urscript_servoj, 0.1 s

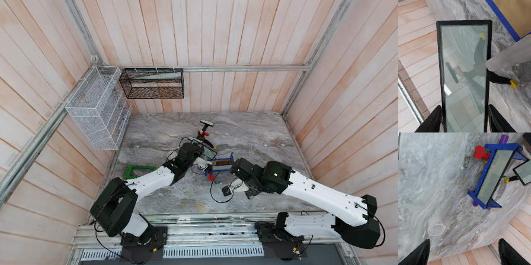R joints 60 68 68 -72 21 -57, 173 -134 198, 45 6 -89, 82 37 43, 80. L joints -39 85 47 11 -11 105, 362 54 156, 79 -40 -47, -23 51 -83, 55. Camera -117 59 880, 63 -1 -78, -2 -100 0
servoj([1.0411, 1.1898, 1.1832, -1.2653, 0.3738, -0.9862]) # right
rq_move(34) # right
servoj([-0.6745, 1.4854, 0.8141, 0.1880, -0.1889, 1.8361]) # left
rq_move(102) # left

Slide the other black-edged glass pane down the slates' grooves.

rq_move(32) # right
servoj([-0.6816, 1.4504, 0.8181, 0.2492, -0.2059, 1.8234]) # left
rq_move(140) # left
